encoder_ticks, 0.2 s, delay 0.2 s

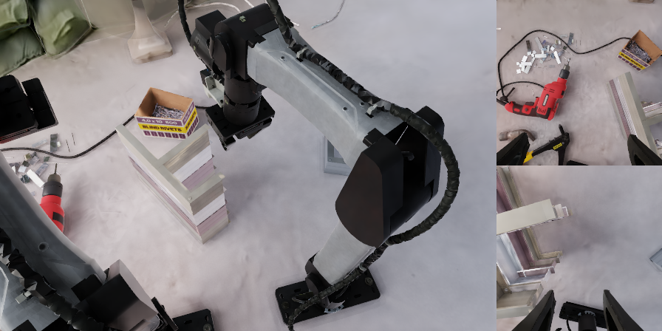R joints 23 88 90 -83 0 5, 269 -54 217, 14 5 -99, 30 -95 -1, 49. L joints 26 78 110 -89 7 11, 254 265 362, 54 13 -83, 22 -98 -1, 93. Camera -123 31 712, 55 -15 -82, -26 -96 0
2308,3052,3073,1101,2052,2103,49,2347,2936,3304,1033,2131,2177,93

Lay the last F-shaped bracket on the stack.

2175,3039,3021,1130,2045,2077,50,2347,2936,3304,1033,2131,2177,93
